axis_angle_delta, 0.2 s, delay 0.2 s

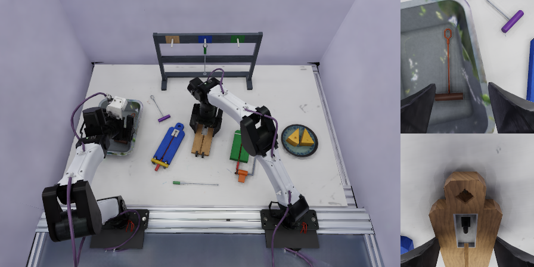R 352 -2 19, 0 1 -100, -19 -98 -1, 72. L 327 312 100, 76 -19 -62, -26 -97 -2, 71. Camera -148 8 966, 46 1 -89, 0 -100 -1

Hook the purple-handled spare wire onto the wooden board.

right gripper: 3.1
left position: 2.1 -4.5 -0.3; rotation: -0.02 -0.14 0.99 18.6; gripper: 7.2
